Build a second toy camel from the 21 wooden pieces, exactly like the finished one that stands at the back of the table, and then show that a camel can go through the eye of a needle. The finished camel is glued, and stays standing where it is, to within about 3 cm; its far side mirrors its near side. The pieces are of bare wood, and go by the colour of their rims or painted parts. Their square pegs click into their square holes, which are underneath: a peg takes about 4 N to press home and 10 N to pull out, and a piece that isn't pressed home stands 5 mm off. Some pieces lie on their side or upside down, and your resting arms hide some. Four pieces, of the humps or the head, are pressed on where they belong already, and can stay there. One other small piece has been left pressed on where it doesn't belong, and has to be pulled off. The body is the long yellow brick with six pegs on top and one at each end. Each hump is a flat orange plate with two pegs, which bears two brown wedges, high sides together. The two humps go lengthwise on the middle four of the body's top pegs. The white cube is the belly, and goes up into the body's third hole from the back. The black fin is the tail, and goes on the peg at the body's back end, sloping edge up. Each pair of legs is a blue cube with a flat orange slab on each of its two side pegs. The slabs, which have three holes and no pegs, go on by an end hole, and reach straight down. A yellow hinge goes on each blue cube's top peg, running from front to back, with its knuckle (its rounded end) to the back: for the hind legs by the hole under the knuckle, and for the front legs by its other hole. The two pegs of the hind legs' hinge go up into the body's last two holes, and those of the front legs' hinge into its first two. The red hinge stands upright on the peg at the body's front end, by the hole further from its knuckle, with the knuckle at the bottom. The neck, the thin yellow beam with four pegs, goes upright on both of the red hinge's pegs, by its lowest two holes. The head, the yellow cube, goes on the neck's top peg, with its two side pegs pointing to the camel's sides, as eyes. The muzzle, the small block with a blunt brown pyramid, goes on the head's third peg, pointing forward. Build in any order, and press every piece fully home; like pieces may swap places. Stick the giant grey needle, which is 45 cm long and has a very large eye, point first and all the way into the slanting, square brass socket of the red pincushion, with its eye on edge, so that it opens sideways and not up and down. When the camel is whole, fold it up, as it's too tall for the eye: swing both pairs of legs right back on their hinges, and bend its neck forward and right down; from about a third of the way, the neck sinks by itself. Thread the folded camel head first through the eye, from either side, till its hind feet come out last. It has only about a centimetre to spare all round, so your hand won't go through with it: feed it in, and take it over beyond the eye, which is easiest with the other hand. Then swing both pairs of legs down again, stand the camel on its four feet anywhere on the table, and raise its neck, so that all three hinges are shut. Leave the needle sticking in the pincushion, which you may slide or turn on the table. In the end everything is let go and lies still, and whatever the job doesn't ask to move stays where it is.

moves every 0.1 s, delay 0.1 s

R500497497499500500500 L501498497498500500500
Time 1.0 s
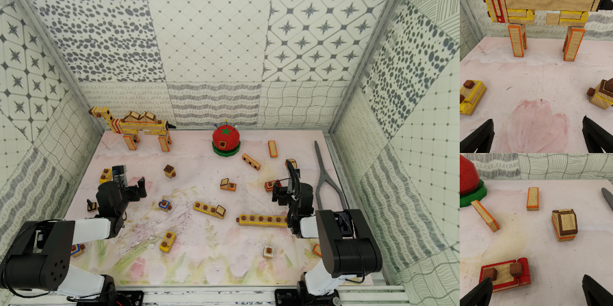C551 R555699378495543590600501505092 L403692379494539592600499507092

R499494494497500500500 L502495493497501500500
R499489489495499500500 L503490488495502500500
R499484485494499499500 L504484486495502500500
R499483481491499499500 L505482481492503500500
R498483477488499499500 L507483478488504501500
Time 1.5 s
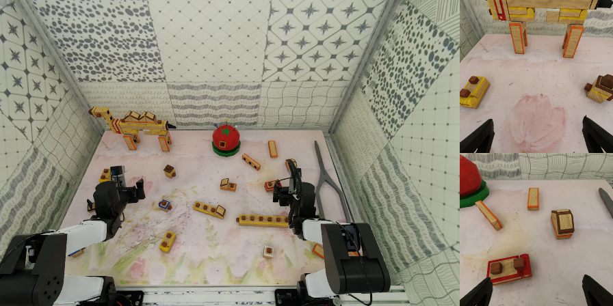C551 R555693373495546588600501505092 L403689374494544590600499507092

R498482474485498499500 L509481474485505501500
R498482469483498498500 L510480470483506501500
R498484465480498498500 L511484466481507501500
R497487462478497498500 L511487462479507501500
R496488460478497497500 L511489460478507501500
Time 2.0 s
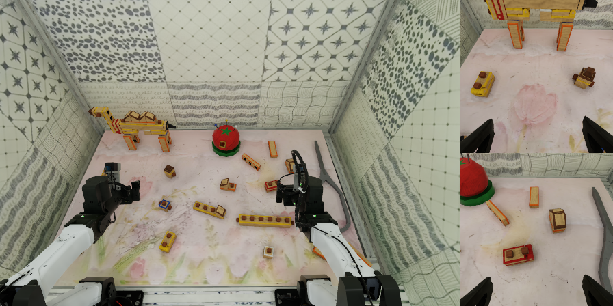C551 R555681365495557582600502505092 L405678365498556583600501502092

R495488458478496497500 L511488458478507501500
R495487457478496497500 L510486458479507501500
R496484457478496497500 L510485457479507501500
R497482457479496497500 L510484456479507501500
R497482456480496497500 L510483455480506501500
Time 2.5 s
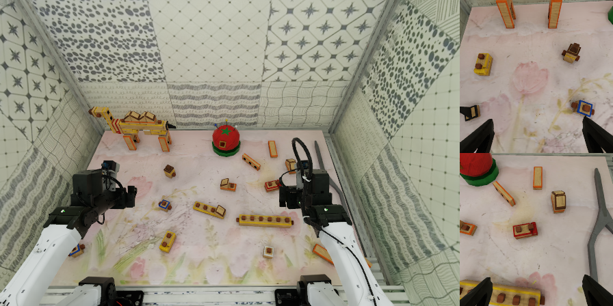C551 R553671353494573568600501507092 L408670353502573568600502495092

R497482455480496496500 L509483455480506501500
R497482456481496496500 L508483456481506501500
R498483458482496497500 L507484458482505501500
R500486461482497496500 L507487461483505501500
R500490465483497496500 L506490465484505501500
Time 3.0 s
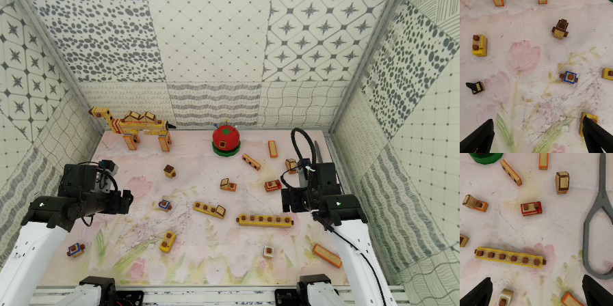C551 R552661341493583555599501510092 L411662341505584554599501489092

R499491468485497497500 L505491468485504501500
R500492472487498497500 L504491473488503501500
R501492475489498497500 L504492476490503501500
R501495482492498498500 L502494482493501500500
R501498487495499498500 L501496487495500500500
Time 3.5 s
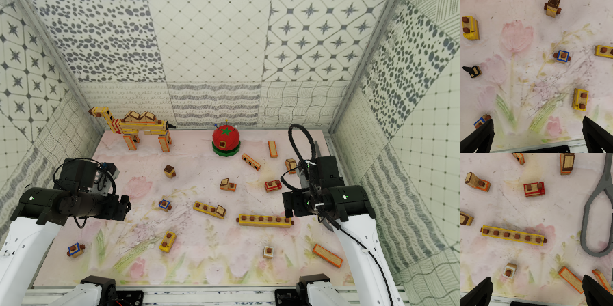C551 R551657334494590544599501513092 L413659333506591542599501484092

R501500491496499499500 L500497492
R501499494 L500497494
R501498495 L500496496
R500498496 L501495496
R500498496 L501495497
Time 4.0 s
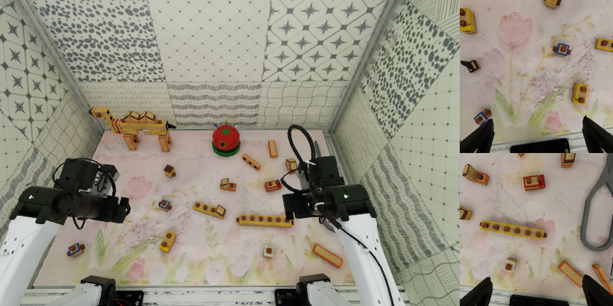C551 R551658332494591541599501513092 L413659332505592539599501484092

R500497496 L500495497
R500497496 L500495497
R500497496 L500495497
R500497497 L500495497
R500497497 L500495497
R500497497 L500495498
R500497497 L500497498
R500497497 L501498498
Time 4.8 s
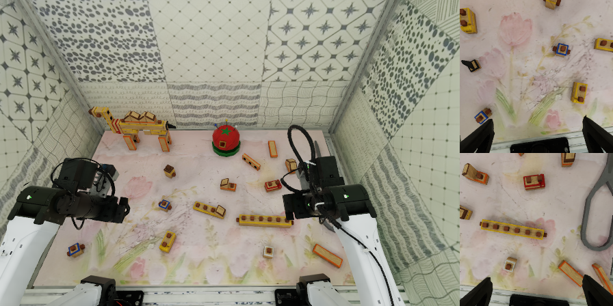C551 R551658332494591541599501513092 L413658331505592540599501485092

R500498497 L501499499
R500499498
hold
hold
hold
